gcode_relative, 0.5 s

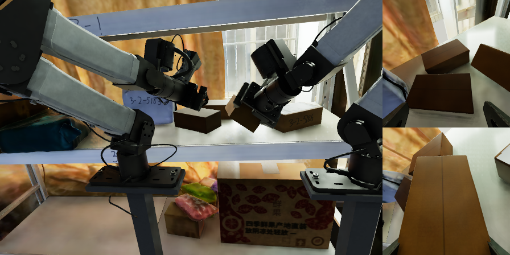R 231 -27 78, 73 41 -54, 1 -80 -60, 79. L 264 134 125, 86 -31 -39, -42 -88 -22, 92. Camera -414 5 278, 92 20 -34, 17 -98 -9

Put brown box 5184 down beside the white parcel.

T1 G91 G1 X-6.3 Y-4.9 Z32.4 A31.5 B9.5 C11.2 S73.5
T2 G91 G1 X-23.3 Y-41.7 Z34.6 A27.9 B-15.1 C-18.1 S92.2
